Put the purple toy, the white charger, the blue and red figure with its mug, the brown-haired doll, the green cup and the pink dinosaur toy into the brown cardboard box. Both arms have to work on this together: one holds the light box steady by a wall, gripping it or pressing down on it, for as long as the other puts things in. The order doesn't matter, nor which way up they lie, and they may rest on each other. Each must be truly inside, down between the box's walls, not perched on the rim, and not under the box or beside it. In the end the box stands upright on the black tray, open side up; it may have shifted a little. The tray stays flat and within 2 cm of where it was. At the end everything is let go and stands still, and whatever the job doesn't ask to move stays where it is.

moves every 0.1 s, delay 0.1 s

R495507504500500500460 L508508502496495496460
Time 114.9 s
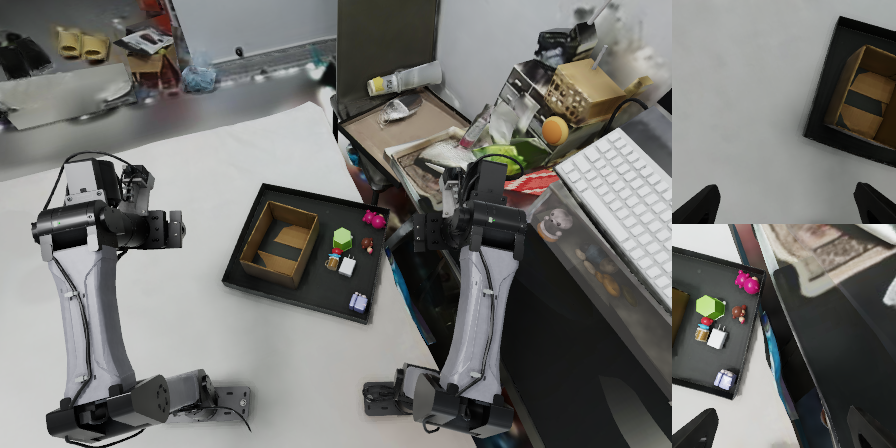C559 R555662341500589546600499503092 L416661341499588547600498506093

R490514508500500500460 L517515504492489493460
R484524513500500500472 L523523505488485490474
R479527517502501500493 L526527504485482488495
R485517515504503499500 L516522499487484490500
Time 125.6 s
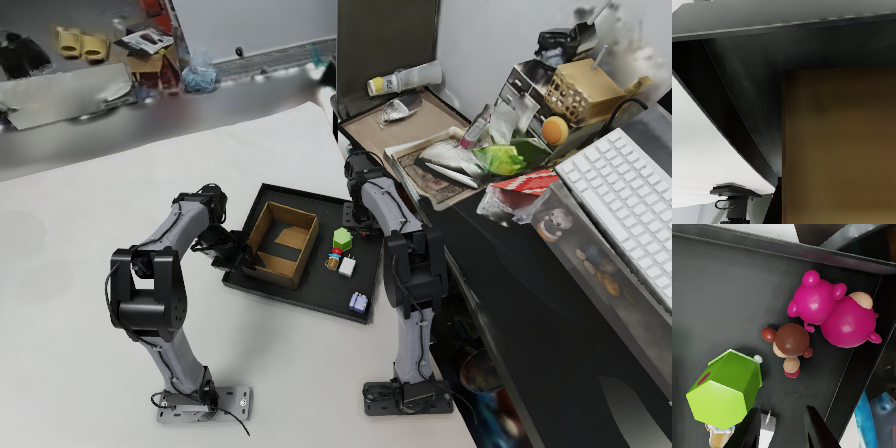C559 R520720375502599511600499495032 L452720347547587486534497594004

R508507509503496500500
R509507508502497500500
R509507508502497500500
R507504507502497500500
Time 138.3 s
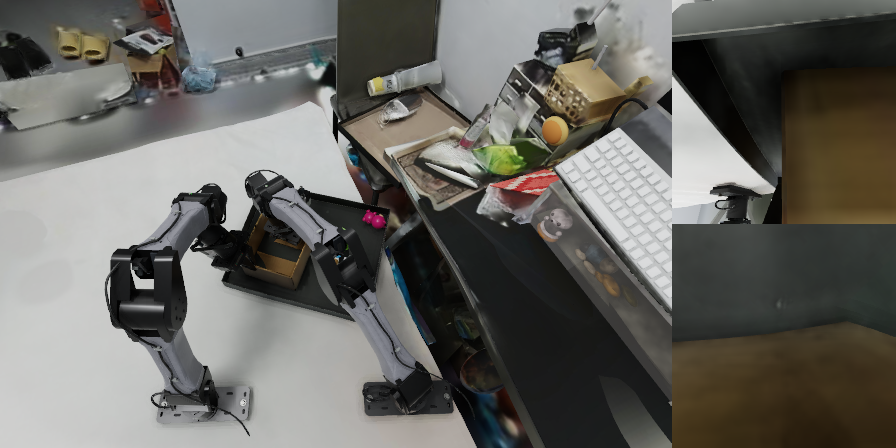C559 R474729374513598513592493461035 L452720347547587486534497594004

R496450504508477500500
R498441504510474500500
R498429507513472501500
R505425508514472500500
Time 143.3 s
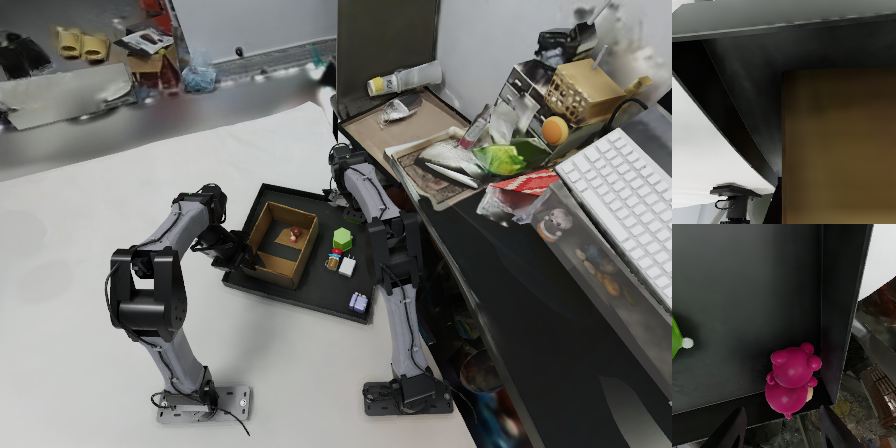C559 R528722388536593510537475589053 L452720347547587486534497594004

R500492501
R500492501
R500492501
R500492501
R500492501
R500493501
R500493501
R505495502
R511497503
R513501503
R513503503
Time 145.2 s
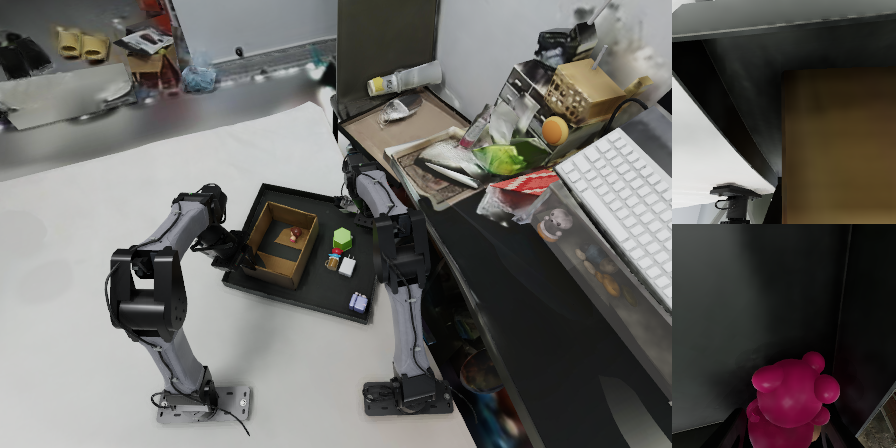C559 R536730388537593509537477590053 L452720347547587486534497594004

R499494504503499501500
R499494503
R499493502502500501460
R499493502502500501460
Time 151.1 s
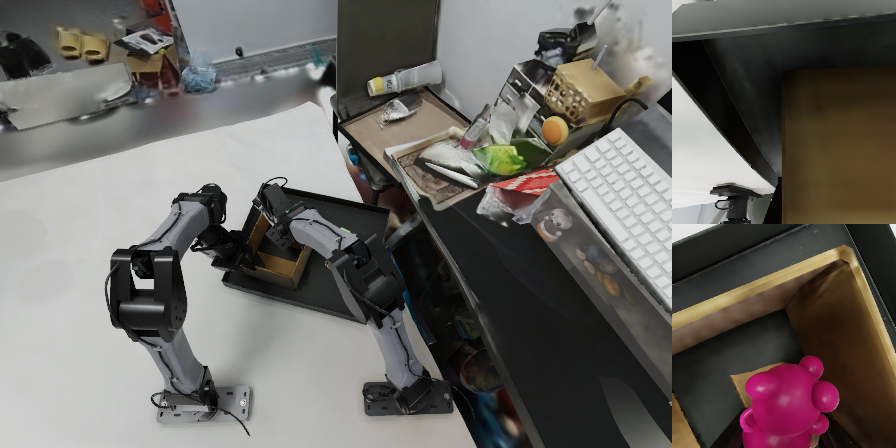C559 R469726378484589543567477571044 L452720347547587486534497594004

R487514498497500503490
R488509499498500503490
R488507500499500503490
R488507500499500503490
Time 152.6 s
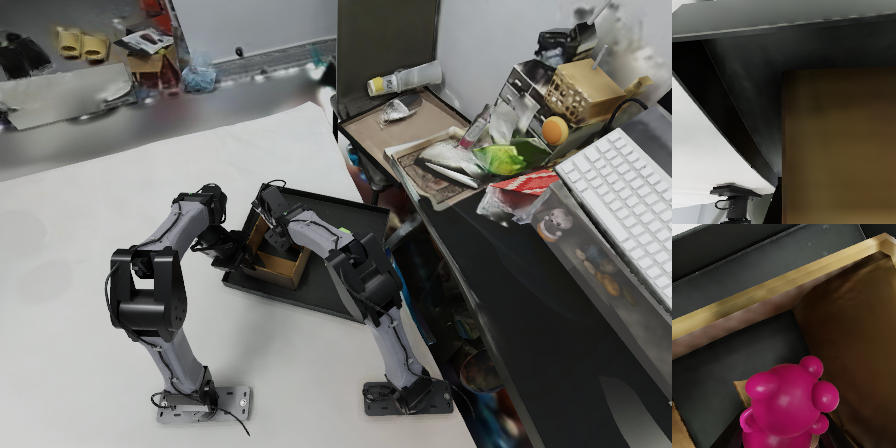C559 R468729378484589543567478571044 L452720347547587486534497594004

R491512498498499502509
R490512498498499502508
R491512498498500502500
R491512498498500502500
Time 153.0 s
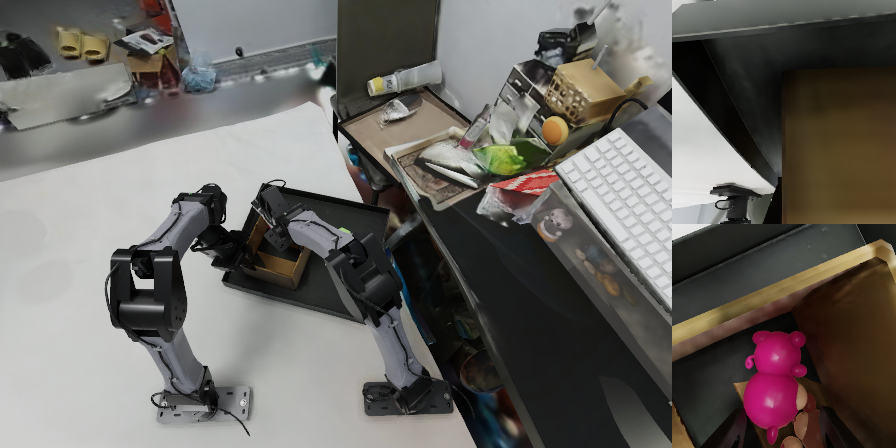C559 R468728378484589543567478571053 L452720347547587486534497594004

R491512498498499502500
R491512498498499502500
R494496496496497502500
R496480493495495502500
R500458490493492502500
R504436489493489503500
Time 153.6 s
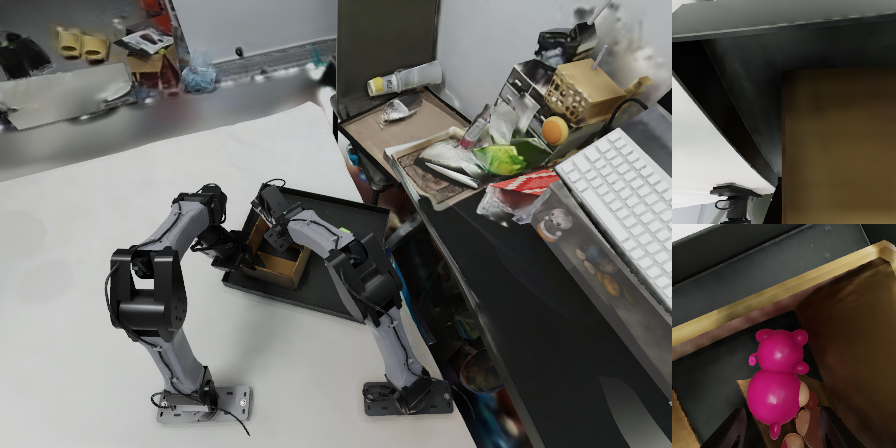C559 R467727377483590541566479573053 L452720347547587486534497594004

R513424481493487503500
R524421473493487504500
R532441465493487502500
R533463459492488501500
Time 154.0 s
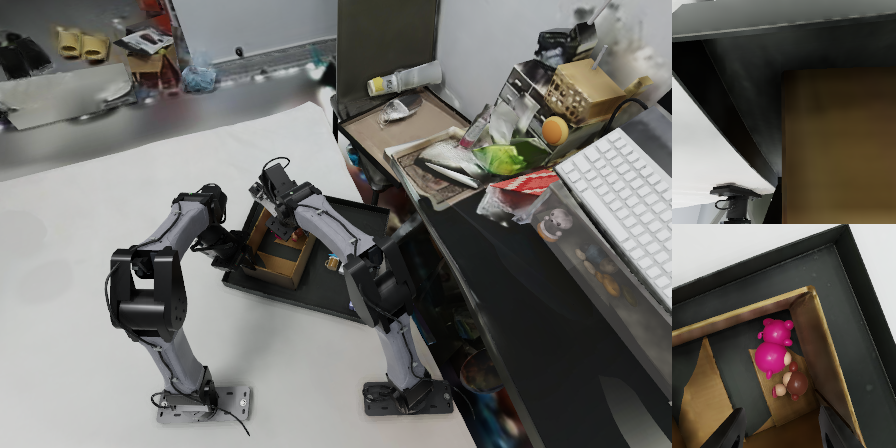C559 R471707374478591536559483579053 L452720347547587486534497594004

R532481457491488501500
R524496464491490500500
R523499466492491501500
R524499466493491502500
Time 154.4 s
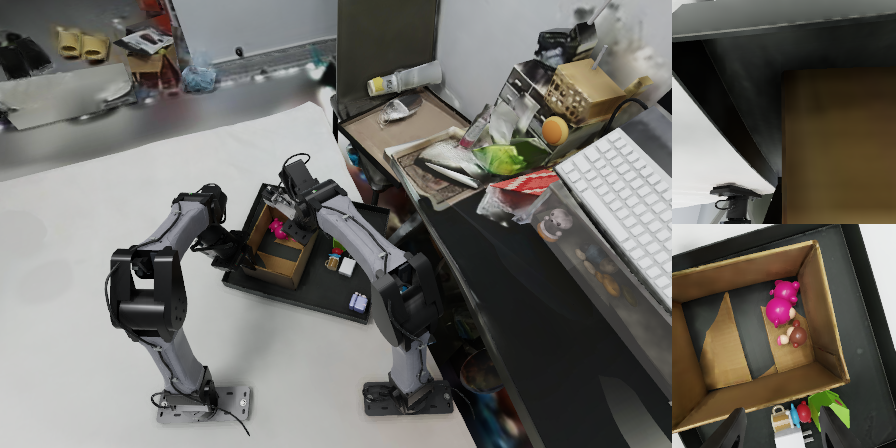C559 R481700365476592530553486584053 L452720347547587486534497594004

R530498461493490502500
R522493470495492503500
R521495471496491504500
R522501468495490504500
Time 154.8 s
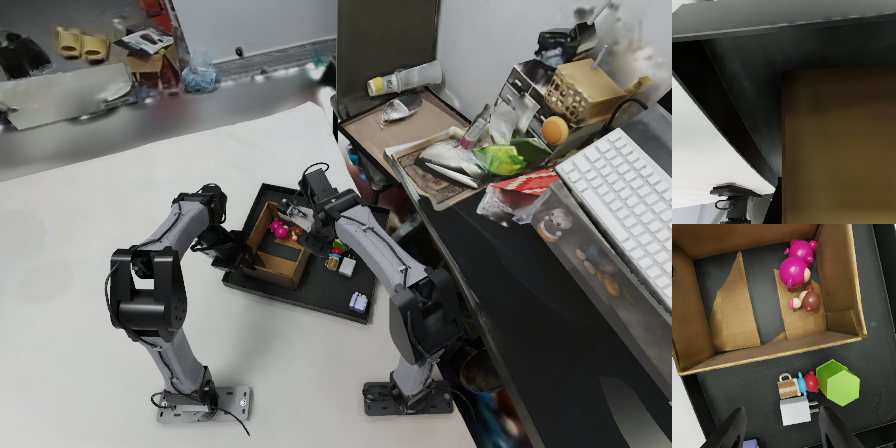C559 R490700357475594525548490587053 L452720347547587486534497594004

R528507463493490503500
R520502471495492504500
R519503471495491504500
R520506468495490504500
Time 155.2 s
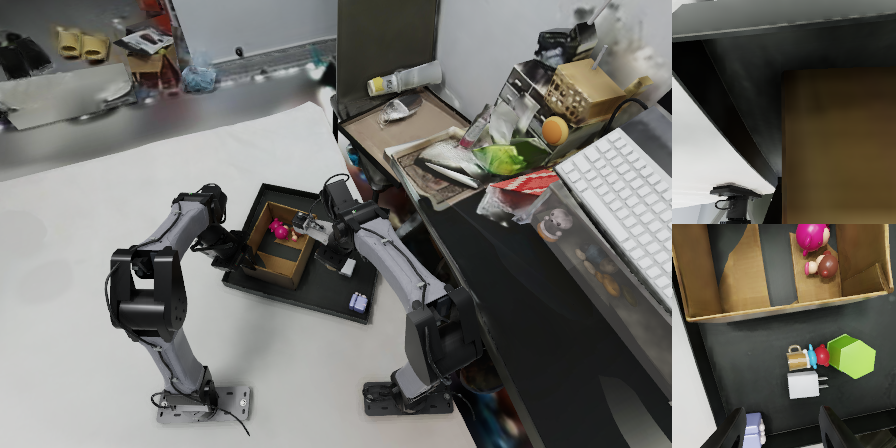C559 R499702349474594520543493590053 L452720347547587486534497594004

R526511463494490504500
R518507470495491504500
R516508471496493504500
R517512470497494504500
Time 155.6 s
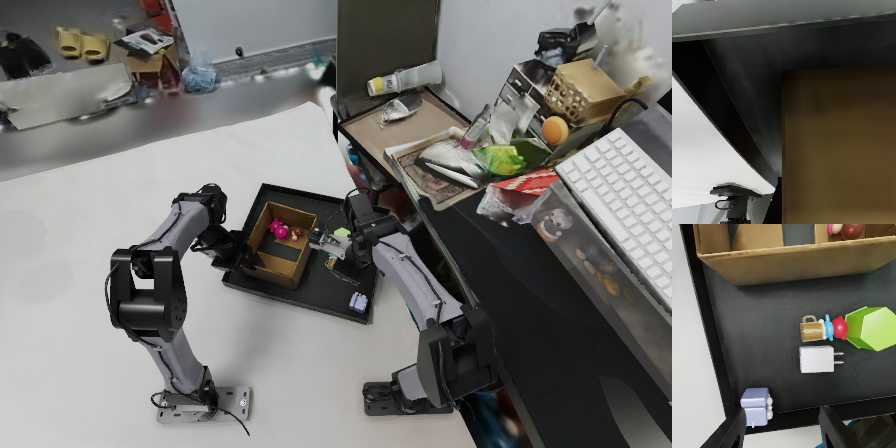C559 R508706341473595516538495592053 L452720347547587486534497594004

R523518466497495504500
R516511476498496505500
R509513484500496506500
R504516488500496506500
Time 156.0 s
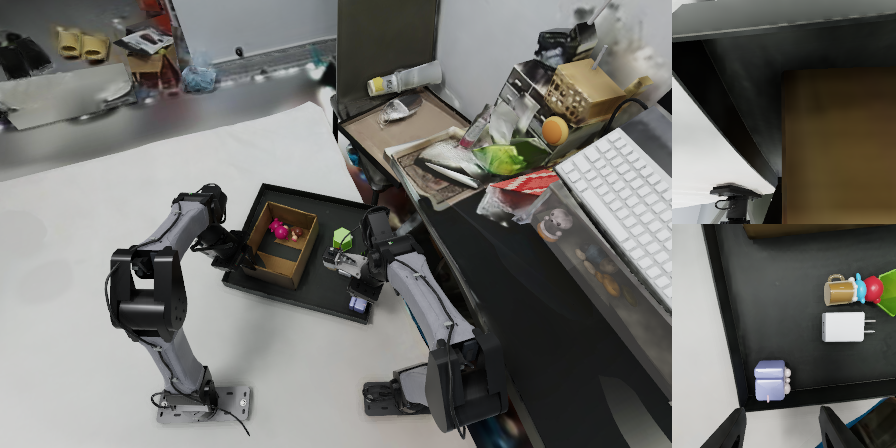C559 R517711332474596513537498593053 L452720347547587486534497594004

R505520486500496505500
R503516489501496505500
R499507495502497506500
R495506498502497506500
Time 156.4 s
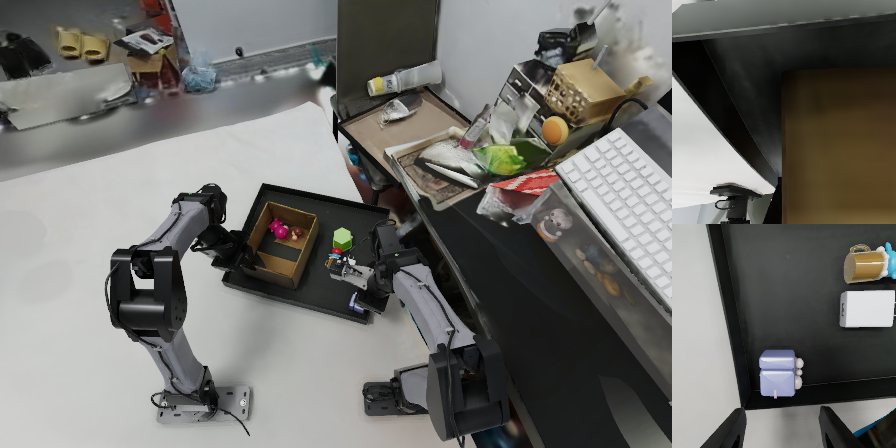C559 R520718328474596511536499593053 L452720347547587486534497594004

R493506500501498506500
R493508499500498505500
R493508499500498505500
R493509498499498505500
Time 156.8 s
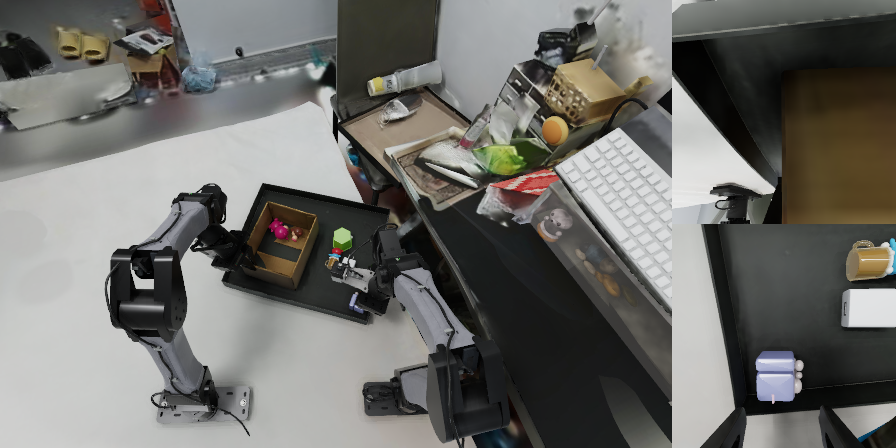C559 R521720328473595513535497594053 L452720347547587486534497594004

R494510497498498505500
R494511497498498505500
R494510497498499505500
R494508497497499505500
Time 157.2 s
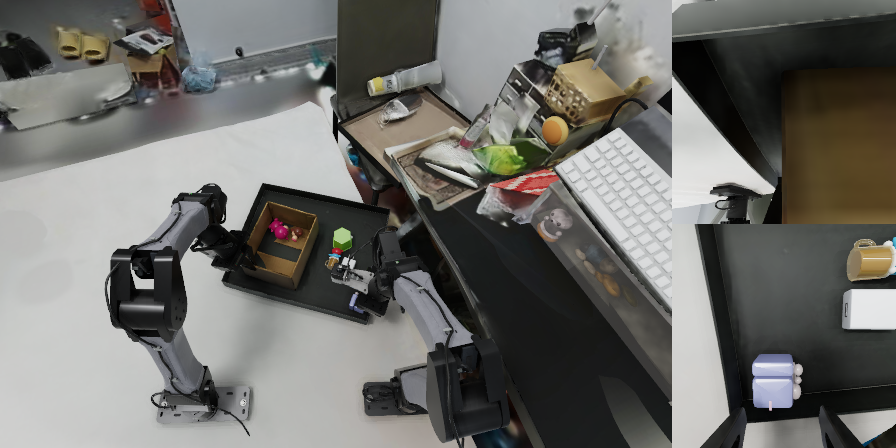C559 R521723329473595514535496594053 L452720347547587486534497594004

R493505497497499505500
R493503497497499504500
R494503496497499504500
R494503495497499504500
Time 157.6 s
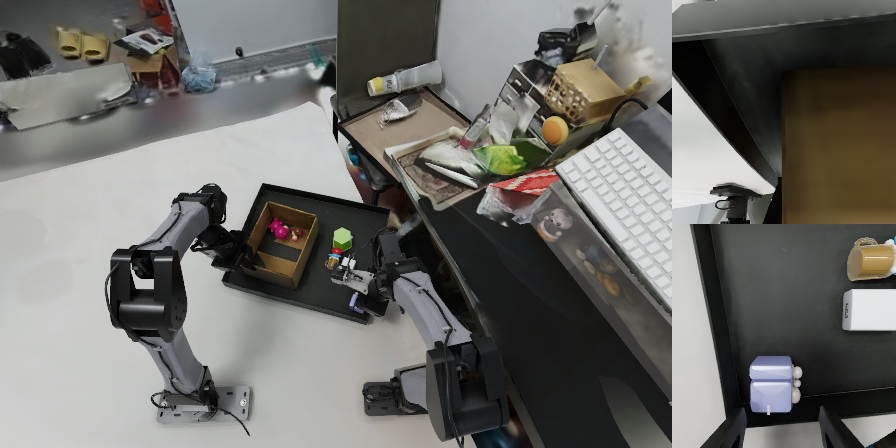C559 R521723329472595515535495594053 L452720347547587486534497594004

R494503495496499504500
R494503495496499504500
R494503495496499504500
R494503495496499504500
R494503495496499504500
R495502495497499504500
R496501497498499503500
R498501497
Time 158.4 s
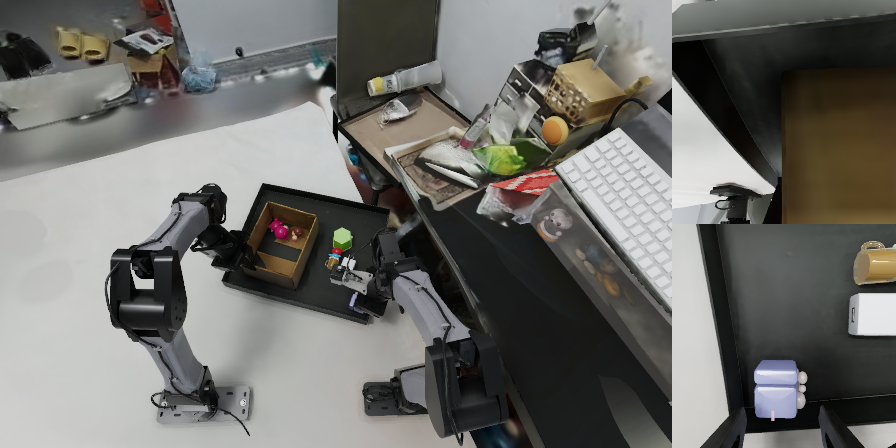C559 R519724329470595513534498594053 L452720347547587486534497594004

R499501498
R500501498
R500501498
R500501498
R500501498
R500501498
R500501498
R500501498
R500501498
R501501498
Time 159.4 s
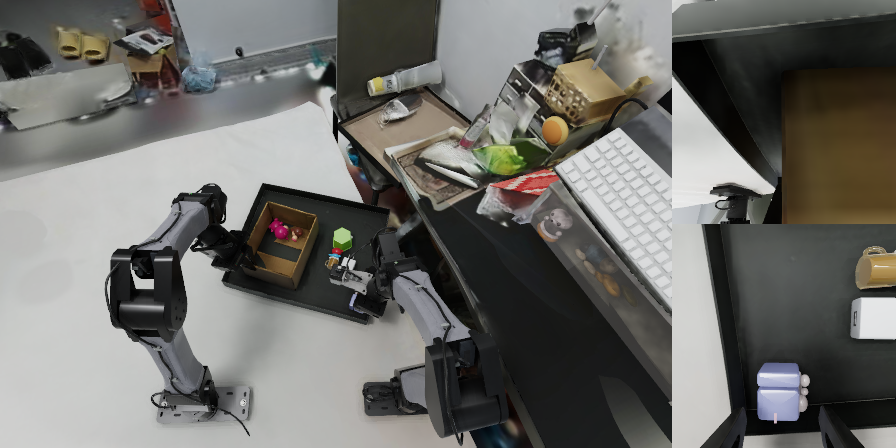C559 R519724328469594513534499594053 L452720347547587486534497594004

R501501498
R501501498
R500501499
R500501498
R499510500
R497519501
R497526502
R497527505
R497516508503501501500
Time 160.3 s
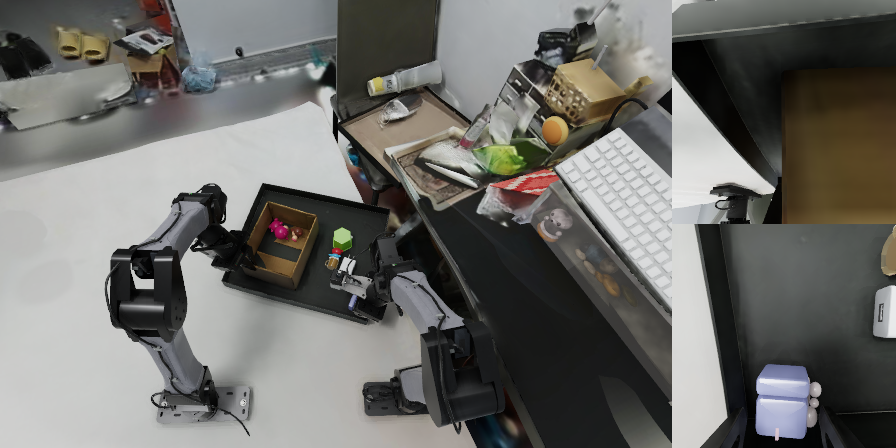C559 R519730327469594510534501594053 L452720347547587486534497594004

R500510505
R503507501
R503506499500501497500
R504506497499501497460
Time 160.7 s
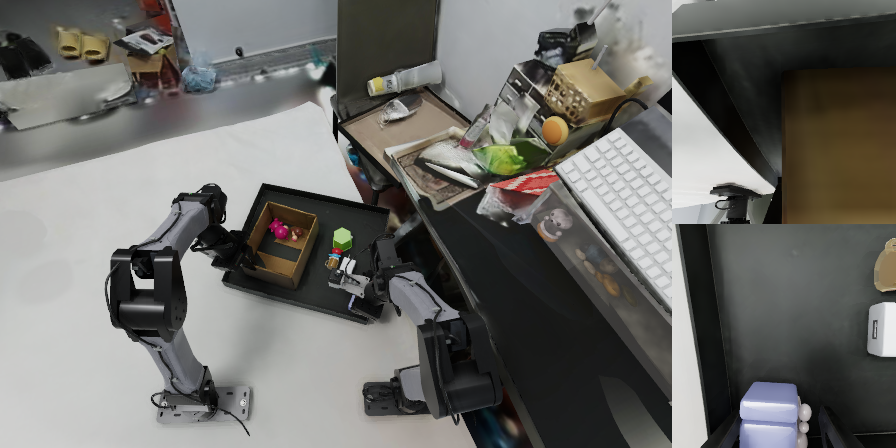C559 R517732329466593513533499594052 L452720347547587486534497594004

R504505497499501497460
R505505498499502497460
R504504497499501497460
R504504497499501497460
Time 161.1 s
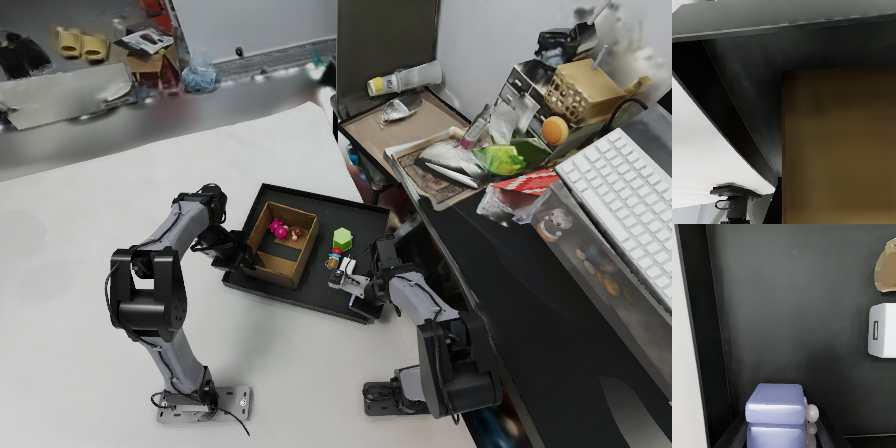C559 R517732329466593513533499595041 L452720347547587486534497594004

R504489497498501496490
R503473497498501497490
R495453503499502497490
R487437510501502497490
R475432516500501499490
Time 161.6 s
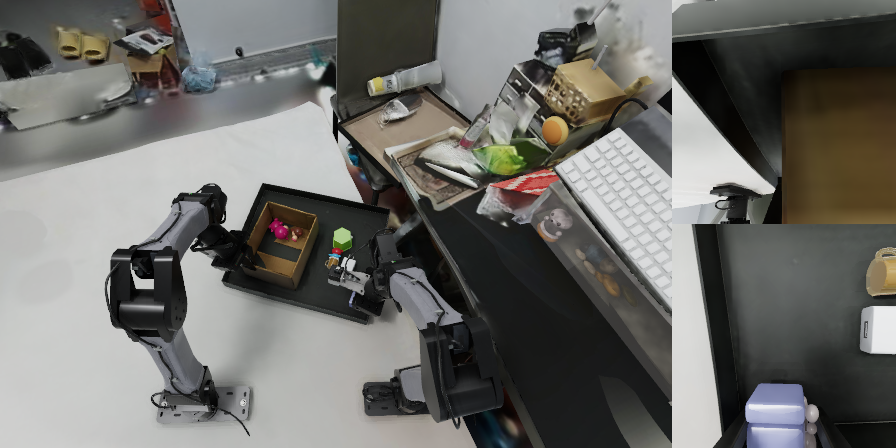C559 R516725330466593511532500595041 L452720347547587486534497594004

R471437516496502500490
R467447516492503500490
R464457517489503501490
R464467515489502502490
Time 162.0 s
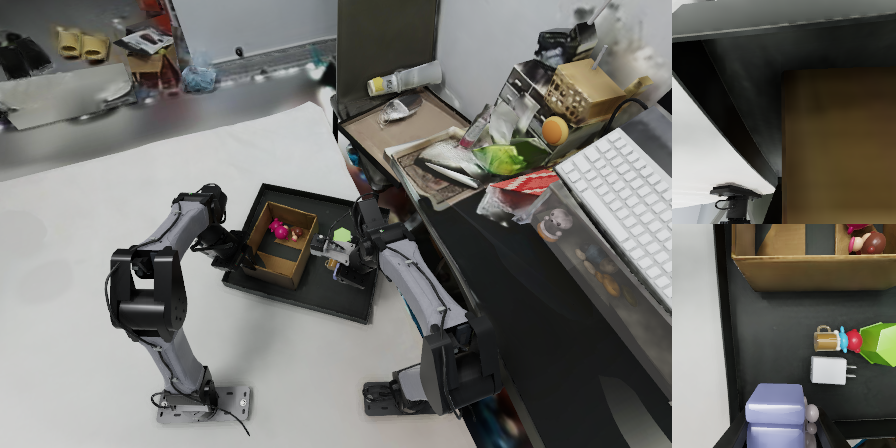C559 R505705340463592513530499595041 L452720347547587486534497594004

R465472514490502503490
R466476513491502503490
R476483506493502502490
R474488507494502502490
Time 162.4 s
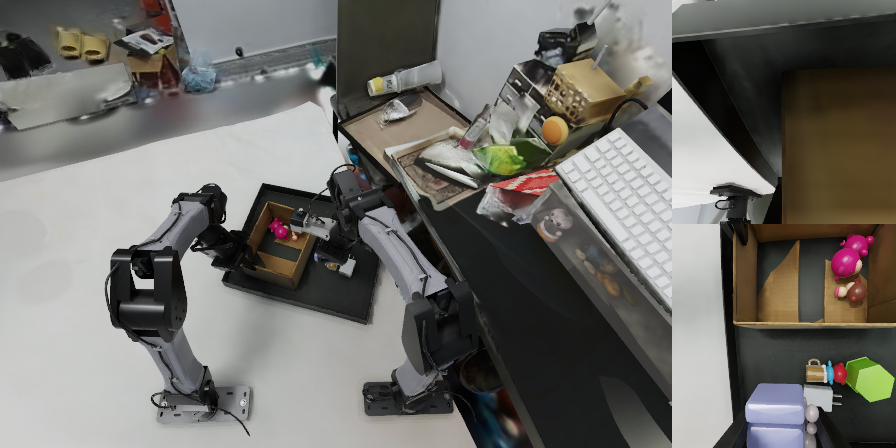C559 R494697348460592507530506595041 L452720347547587486534497594004

R471490510493501503490
R462489518494501504490
R470492513495501503490
R471499510495501503490
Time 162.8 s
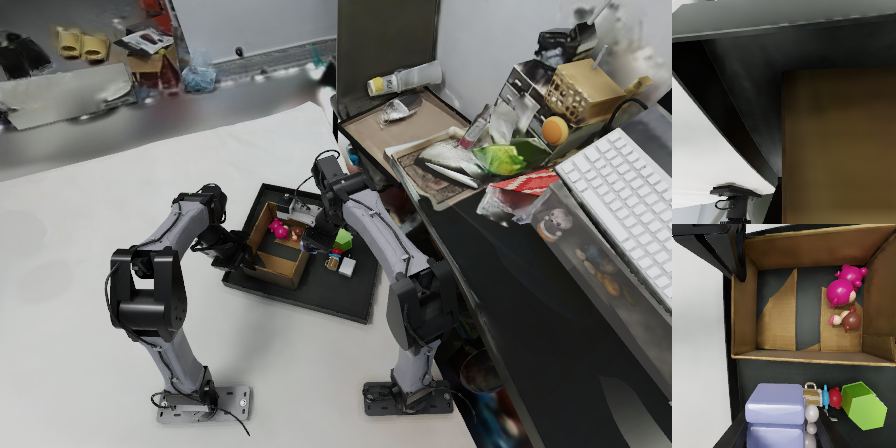C559 R486696354458591503529511595041 L452720347547587486534497594004

R469503510494501503490
R462507517495501504490
R470505511496501503490
R472511508496501504490
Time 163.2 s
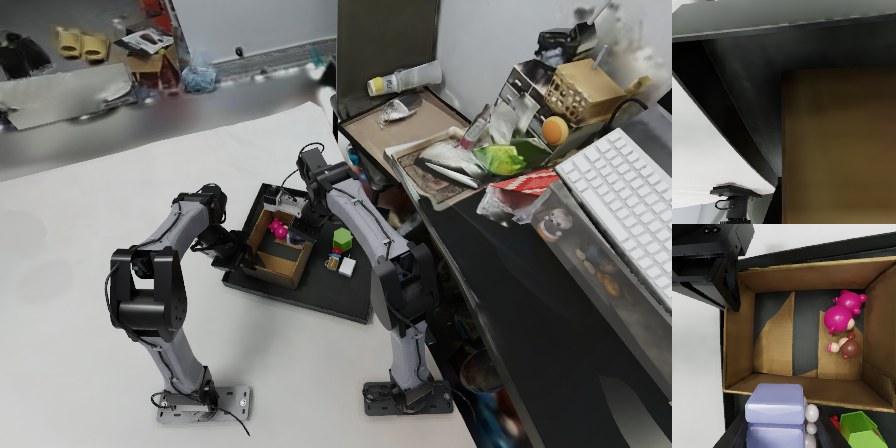C559 R477699359456590499529515595041 L452720347547587486534497594004

R471514509497501505490
R465520514497500506490
R470516512498500505490
R471519510500500505490
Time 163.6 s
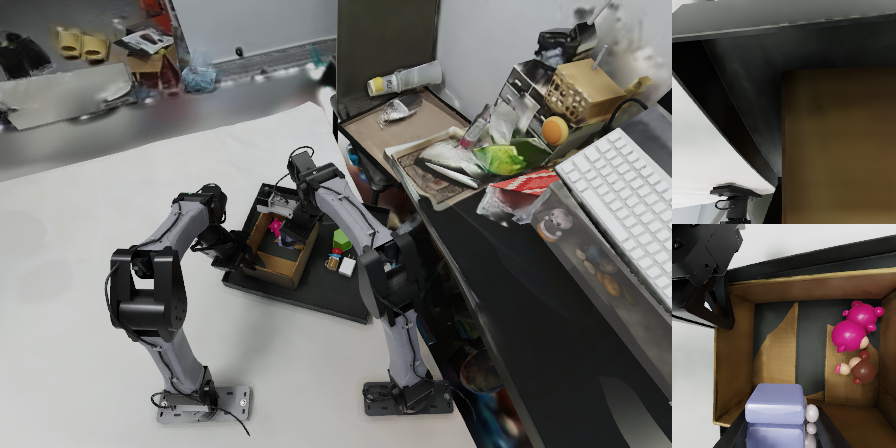C559 R472706361455589493528522594041 L452720347547587486534497594004

R471520507501501505490
R468526507501501506490
R474525504499500504490
R478529501
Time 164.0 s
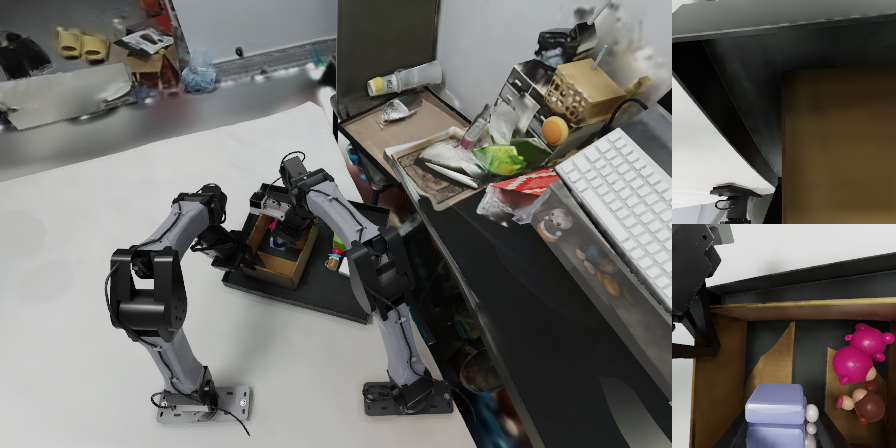C559 R465713363452587493527523594041 L452720347547587486534497594004

R481526501
R481524500
R481522499
R482520499
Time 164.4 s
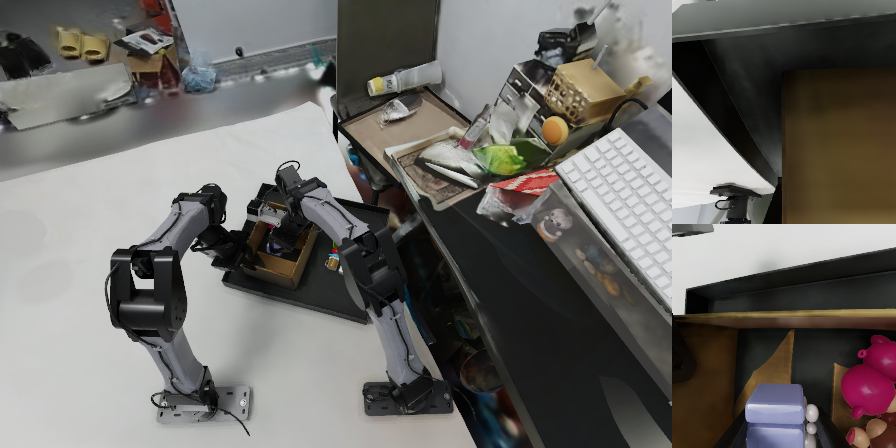C559 R462721363451587492526524594041 L452720347547587486534497594004

R484517499
R486514500
R487513499
R488513499
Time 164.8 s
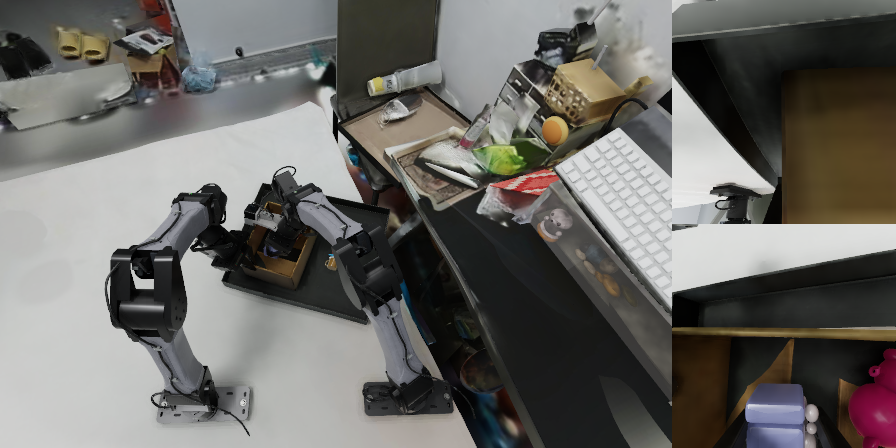C559 R460725363451587492526523594041 L452720347547587486534497594004

R488513497
R489514497
R490512497
R491509498
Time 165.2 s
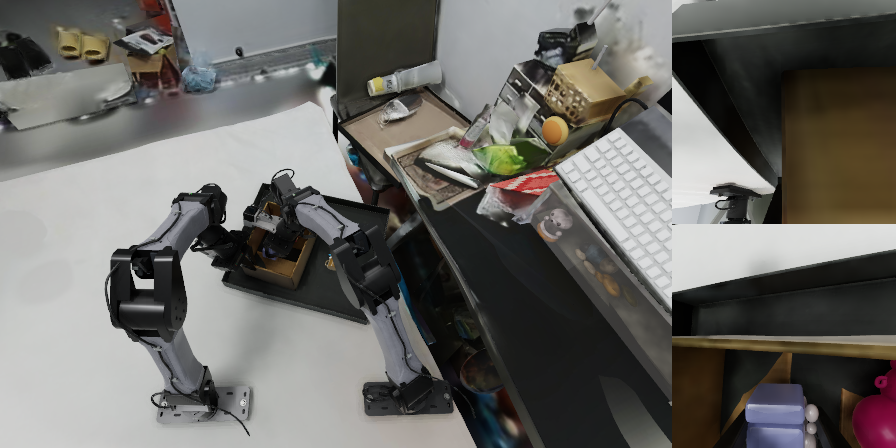C559 R459727363450586492526523594041 L452720347547587486534497594004

R492506498
R492505498
R492505497
R492505497
R492505497
R492505497
R492505497
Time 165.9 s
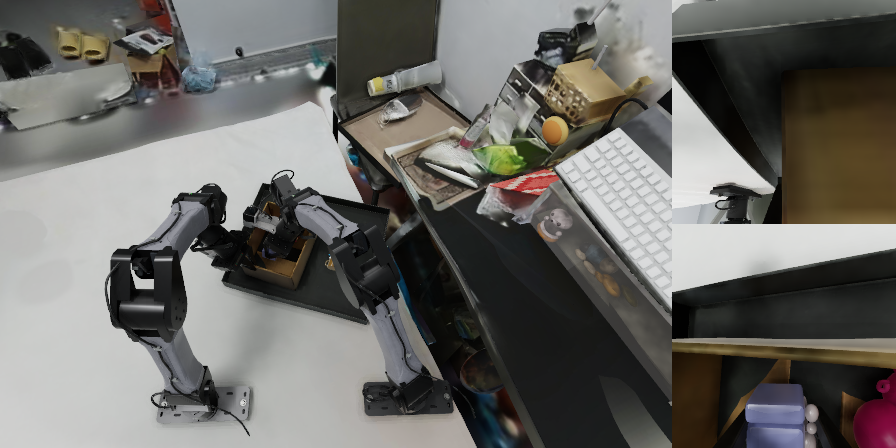C559 R458728363450586493526523594041 L452720347547587486534497594004

R494505497
R495503499
R496503499
R496503499
R496503499
R496503499
R496503499
R496503499
R496503499
R496503499
R497503499
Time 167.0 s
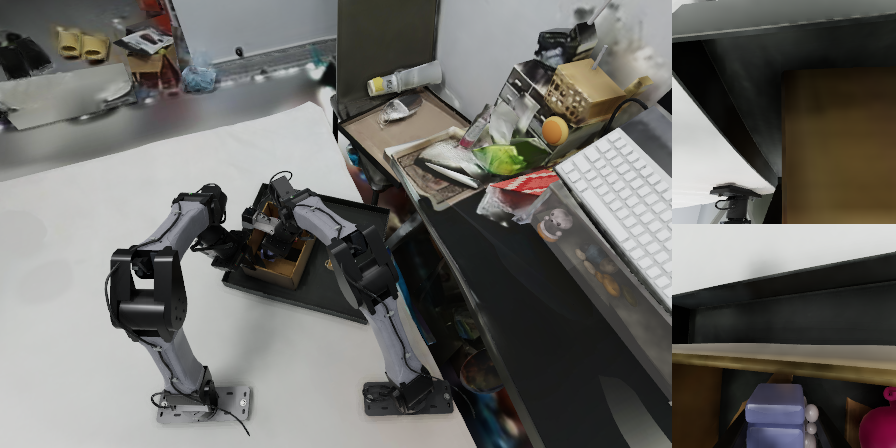C559 R457729363450586492526524594041 L452720347547587486534497594004

R497501499
hold
hold
hold
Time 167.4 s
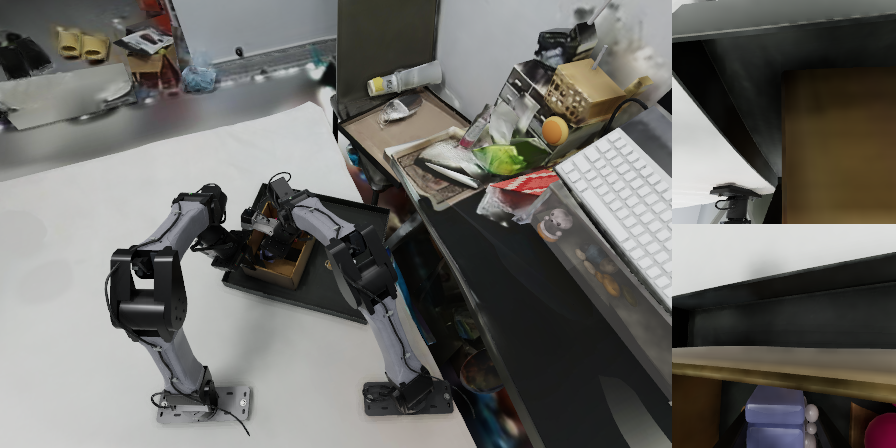C559 R457730363450586492527524593041 L452720347547587486534497594004

hold
R499499500501500500514
R499499500500500500509
R500500500500500500508
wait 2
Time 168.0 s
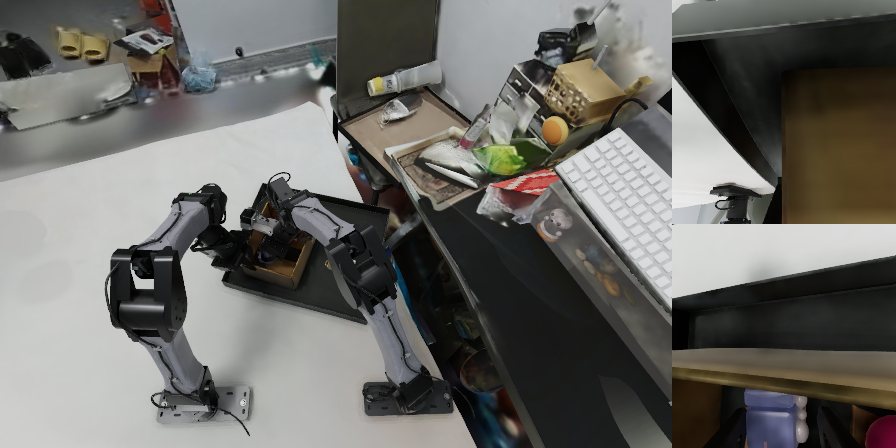C559 R456729363450586492527524593050 L452720347547587486534497594004

hold
R506484501
R511468502
R520446505501501500500
R526425507503502500500
R524432506504501501500
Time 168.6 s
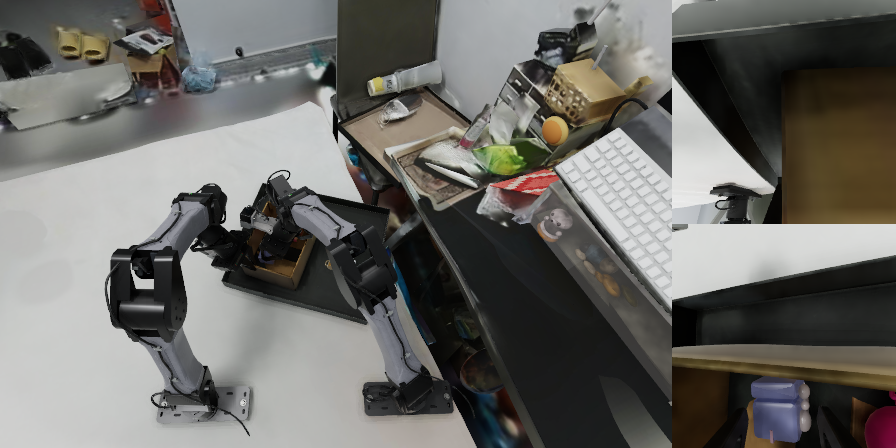C559 R457726363451587491527526593050 L452720347547587486534497594004

R534426507506504500500
R542426507507505498500
R550436508507506496517
R555445511509507495517
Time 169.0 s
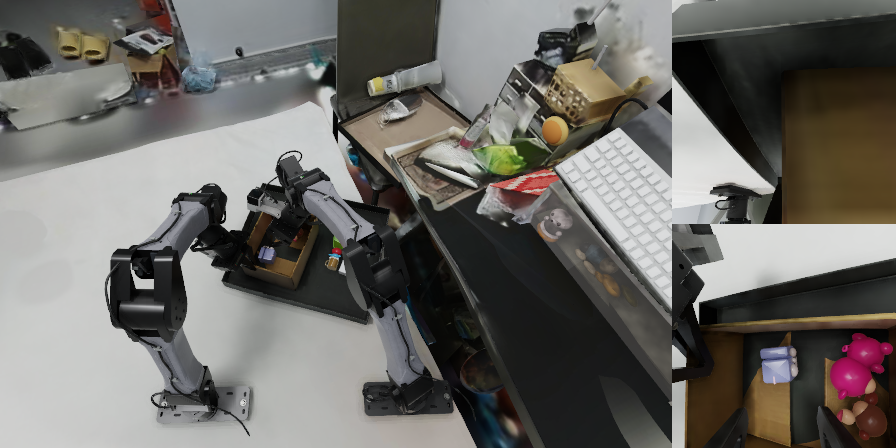C559 R465710366450587495532524592053 L452720347547587486534497594004

R557456510509506494510
R545467506508504494500
R546480504507503494500
R549488504507503493500
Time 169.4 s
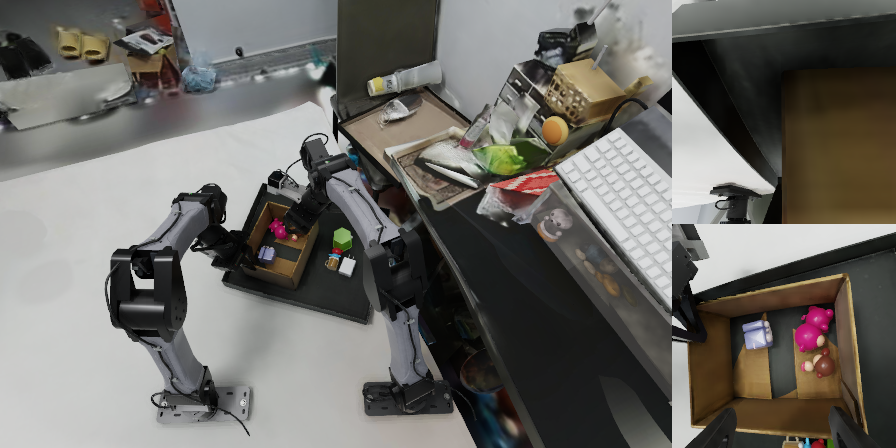C559 R477701370451587503539519590066 L452720347547587486534497594004

R555491506508504493500
R547487509509504494500
R544491510509502496500
R541496511509500497500
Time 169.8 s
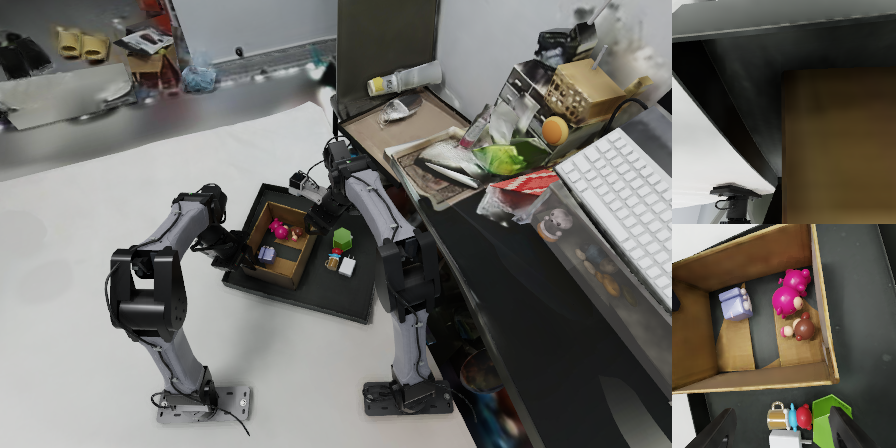C559 R490704371455589504545518587066 L452720347547587486534497594004

R545502511509499497500
R538498511509499497500
R532501510509498498500
R524503508509497499500
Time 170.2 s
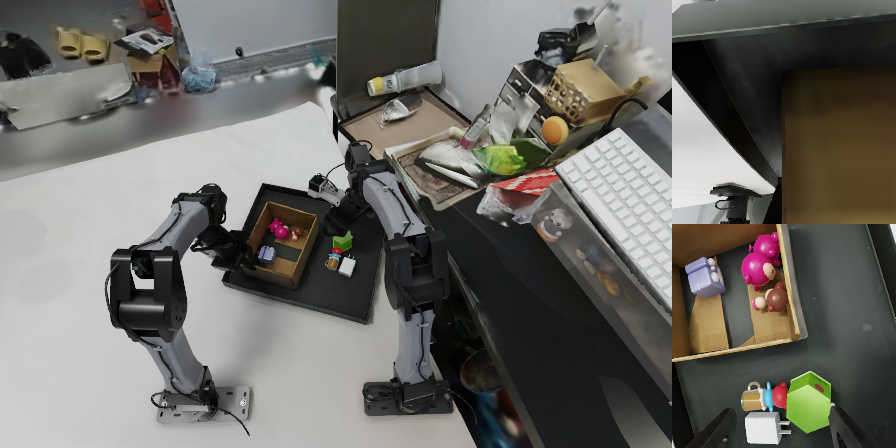C559 R501709374457590506547517586066 L452720347547587486534497594004

R521507505508497499500
R519504506508497499500
R515496508508498499500
R510495507508498499500
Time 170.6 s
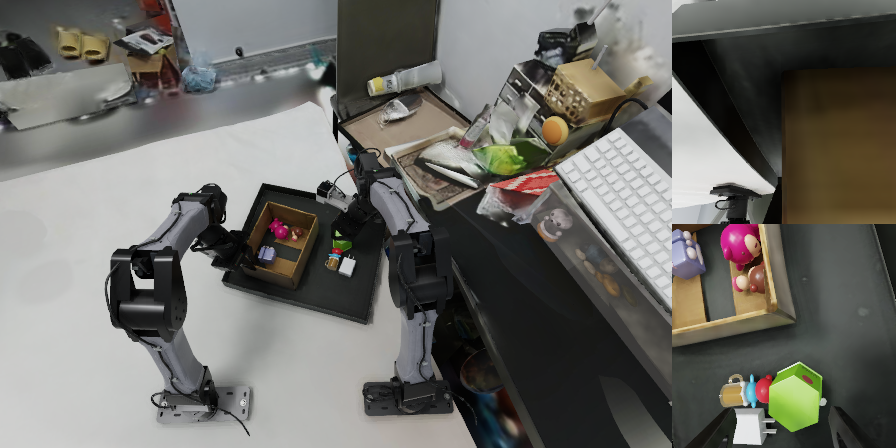C559 R506715374457590506546516587066 L452720347547587486534497594004

R507498503506498499500
R506501501505498499500
R506499501505499499500
R506498502505499499500
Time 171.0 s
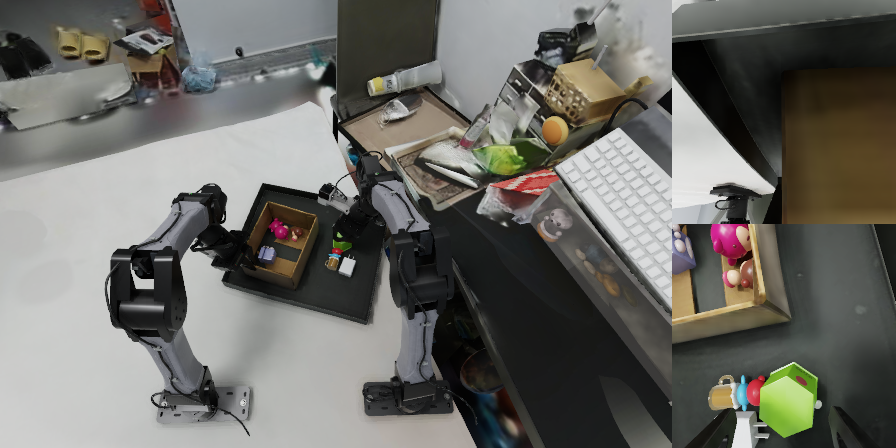C559 R506718375457590508545514588066 L452720347547587486534497594004

R506498502505499499500
R506498502505499499500
R506497502504499499500
R506495502504499499500
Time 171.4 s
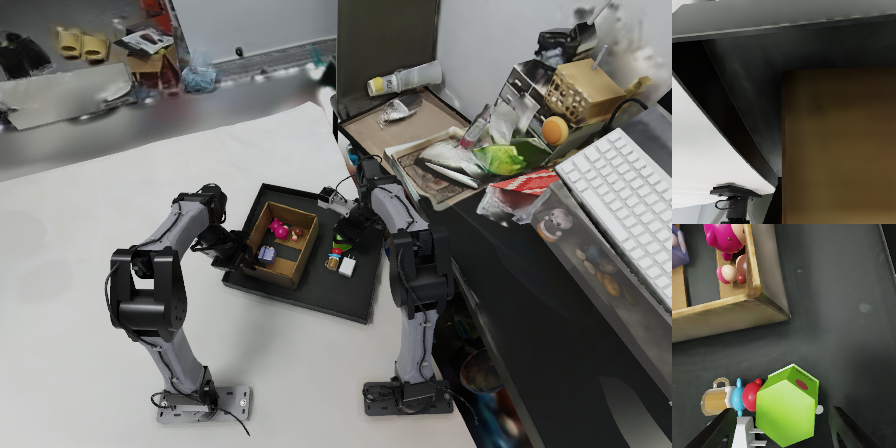C559 R506721374457590508545514588066 L452720347547587486534497594004

R506492503504499499500
R506493502504499499500
R506493501503499499500
R506493501503499499500
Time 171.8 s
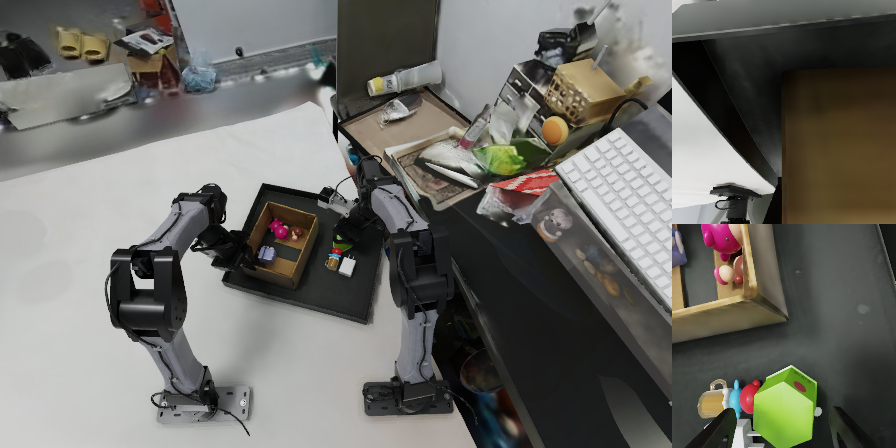C559 R506721375457590509545513588066 L452720347547587486534497594004

R506492501503499499500
R506492501503499499500
R506492501503499499500
R506492501503499499500
R506492501503499499500
R505493500
R504493500
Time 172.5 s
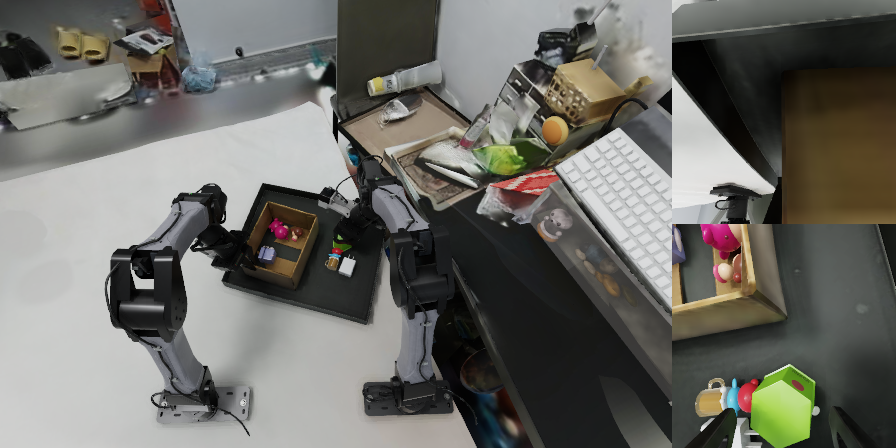C559 R507721375457590509545512589066 L452720347547587486534497594004

R503493500
R503492501
R502491501
R502492501
R502492501
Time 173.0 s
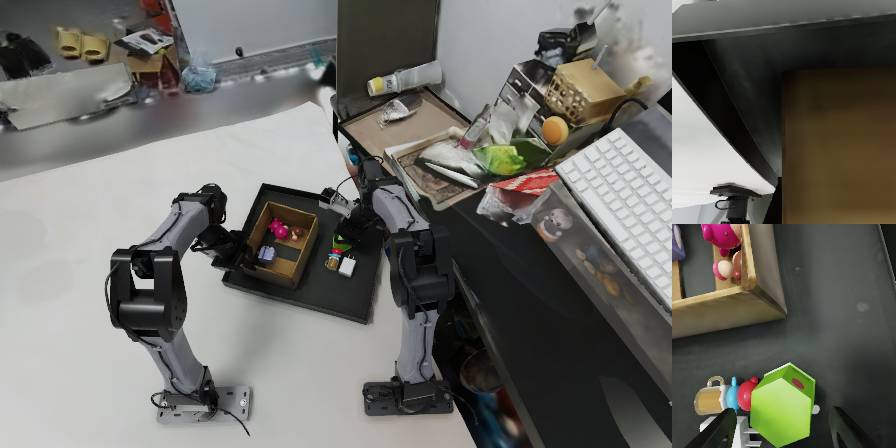C559 R507721375457590509544512589066 L452720347547587486534497594004

R502493500
R502493500
R502493500
R502494501
R502494500
R502494500
R502494500
R502494500
R502503500501503499500
R501512499501506499500
R500522499501506499500
